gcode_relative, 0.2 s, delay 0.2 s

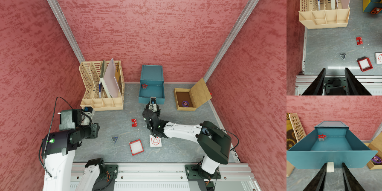R 379 -12 179, 98 -9 -18, -8 -100 3, 34. L 177 321 235, 51 0 -86, 1 -100 0, 48. Camera -47 59 799, 63 -1 -78, 0 -100 1

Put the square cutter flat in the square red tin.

T1 G91 G1 X-19.2 Y-5.8 Z-4.4 A-1.5 B1.1 C-0.8 S34.5
